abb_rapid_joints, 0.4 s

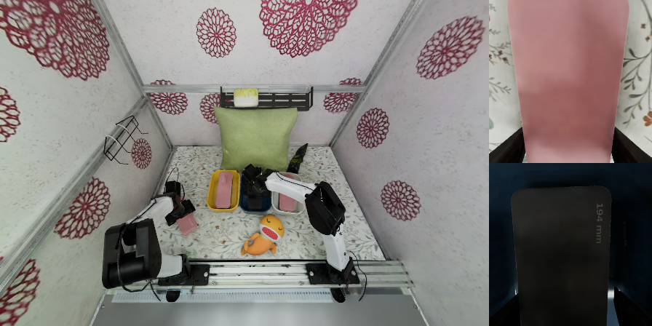R joints 42 123 94 -46 9 45, 368 -7 38, 32 5 -95, -5 -100 -7, 85. L joints 12 83 43 -38 -5 -24, 248 369 18, 15 11 -98, 58 -82 0, 76. Camera -56 58 793, 64 -1 -77, -1 -100 0
T_ROB_R: MoveAbsJ [42.4,122.6,94.1,-45.9,9.1,44.9], vmax, fine, tool0;
T_ROB_R: g_MoveTo 85.1;
T_ROB_L: MoveAbsJ [12.3,83.4,42.6,-37.9,-5.1,-23.8], vmax, fine, tool0;
T_ROB_L: g_MoveTo 76.2;

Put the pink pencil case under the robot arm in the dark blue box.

T_ROB_R: MoveAbsJ [40.0,114.1,100.4,-59.7,8.1,42.1], vmax, fine, tool0;
T_ROB_R: g_MoveTo 86.1;
T_ROB_L: MoveAbsJ [12.2,79.7,48.8,-47.9,-4.9,-23.7], vmax, fine, tool0;
T_ROB_L: g_MoveTo 35.5;
